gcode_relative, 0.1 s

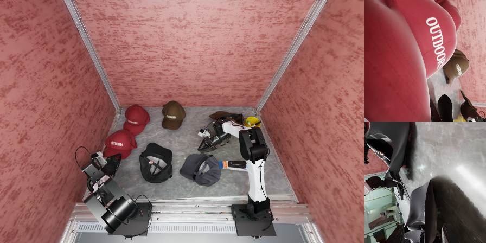R 324 -64 72, -37 79 -49, 20 -45 -87, 38. L 264 415 102, 90 -14 -41, 32 -41 85, 8. Camera -117 60 890, 63 -1 -77, 1 -100 1

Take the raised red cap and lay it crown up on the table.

T1 G91 G1 X0.0 Y0.0 Z0.0 A0.0 B0.0 C0.0 S38.8
T2 G91 G1 X-2.2 Y0.5 Z-6.6 A0.0 B0.7 C-0.2 S0.0
